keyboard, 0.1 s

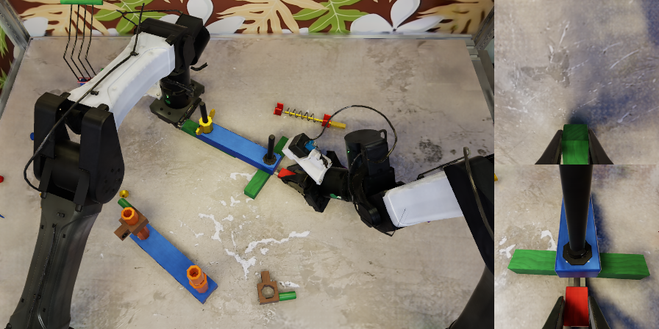R 79 699 351, -71 55 43, 52 1 86, 22. L -150 697 486, -8 99 6, 51 -1 86, 24. Camera 720, -1 88 48, 100 1 0

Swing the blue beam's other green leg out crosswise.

R> f1 s1 i1 x22 L> a1 w1 x24
